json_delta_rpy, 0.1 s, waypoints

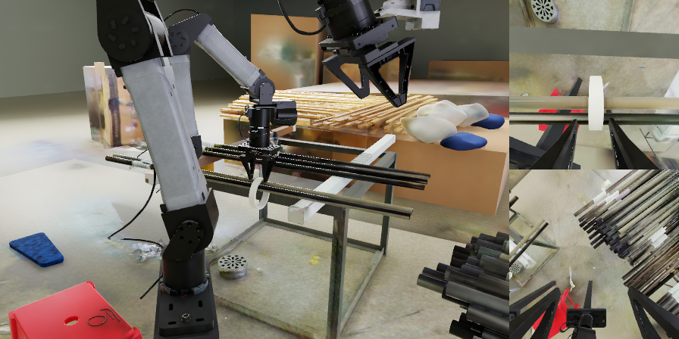R 269 -270 303, 46 1 -89, 1 -100 -1, 95. L 213 268 20, -3 -1 -100, 77 -64 -2, 45. Camera 7 -765 354, 18 94 -29, 98 -19 0

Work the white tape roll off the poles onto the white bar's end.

{"left": {"position": {"x": 2.9, "y": 1.2, "z": -10.1}, "rotation": {"roll": 0.1, "pitch": -0.9, "yaw": -0.8}, "grip": 0.46}}
